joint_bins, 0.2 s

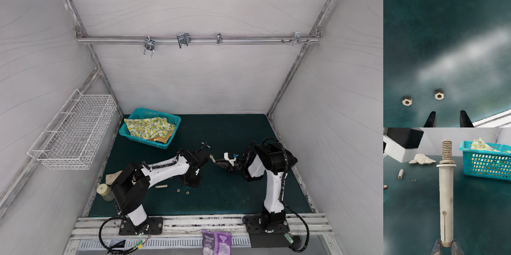R joints 9 123 30 76 -71 -20, 304 -89 58, 16 98 -10, 99 -15 7, 10. L joints -52 96 65 -58 4 -26, 173 60 70, -4 -6 -100, -44 -90 7, 23. Camera -126 68 882, 65 -2 -76, -2 -100 1

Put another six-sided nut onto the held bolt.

128 128 128 128 128 128 0 125 127 120 133 125 124 65
